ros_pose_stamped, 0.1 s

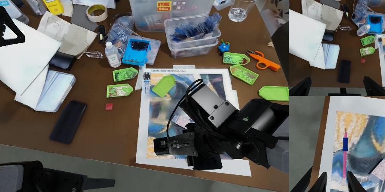R 141 -70 48, -9 28 -96, 97 22 -3, 35. L 275 356 294, 44 0 -90, 1 -100 0, 92. Camera 60 -5 540, 42 14 -90, 16 -98 -8
right_pose: {position: {x: 0.1410, y: -0.0703, z: 0.0478}, orientation: {x: -0.618, y: -0.772, z: -0.081, w: 0.124}}
right_gripper: {position: 0.0354}
left_pose: {position: {x: 0.2751, y: 0.3564, z: 0.2942}, orientation: {x: -0.974, y: -0.004, z: -0.226, w: 0.000}}
left_gripper: {position: 0.0920}

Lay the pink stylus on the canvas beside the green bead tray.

right_pose: {position: {x: 0.1508, y: -0.0557, z: 0.0502}, orientation: {x: -0.622, y: -0.763, z: -0.118, w: 0.130}}
right_gripper: {position: 0.0347}
left_pose: {position: {x: 0.2750, y: 0.3564, z: 0.2943}, orientation: {x: -0.974, y: -0.005, z: -0.227, w: 0.000}}
